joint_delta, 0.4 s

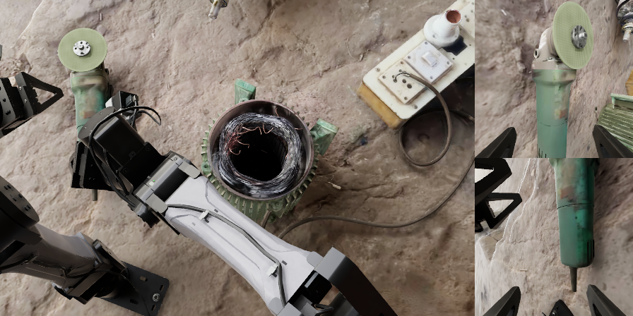R joints 69 116 90 -19 -11 54, 160 299 120, 6 71 -70, 35 -67 -65, 68. L joints 63 95 67 -62 44 27, 228 435 115, 62 -31 -72, 37 -69 62, 79. Camera 44 10 815, 28 11 -95, 35 -94 0

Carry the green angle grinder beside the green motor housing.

done
